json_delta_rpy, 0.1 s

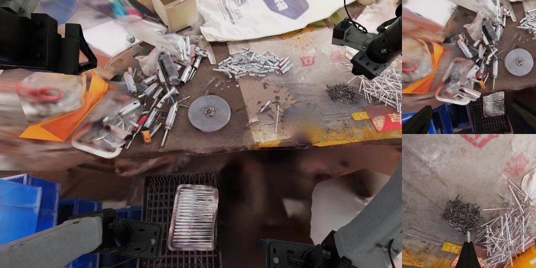R 475 -342 99, 24 -6 -97, 71 -67 22, 1. L 276 274 301, 48 0 -88, -1 -100 -1, 92. Camera 53 1 545, 40 10 -91, 12 -99 -6

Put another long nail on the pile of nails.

{"right": {"position": {"x": 9.2, "y": -22.9, "z": -5.1}, "rotation": {"roll": -1.2, "pitch": -1.0, "yaw": 1.3}, "grip": 0.00}}
